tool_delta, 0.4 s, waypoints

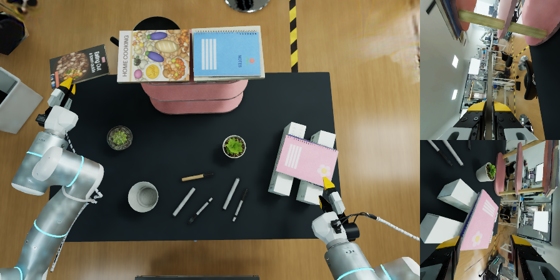R 377 982 16, -15 61 77, -12 -79 60, 89. L -499 981 393, 29 14 95, 9 98 -17, 9. Camera 1207, 0 98 18, 100 0 0

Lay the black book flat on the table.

R500500500500500500501 L471659464491503499491
